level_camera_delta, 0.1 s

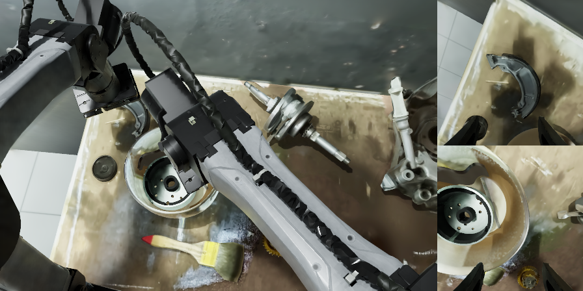R -12 565 182, 4 98 18, 88 -12 45, 64. L -204 607 325, -6 98 18, 93 -1 37, 63. Camera 700, 0 93 36, 100 0 0

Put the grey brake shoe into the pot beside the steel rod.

R535496466494511502524 L506508513501478502499
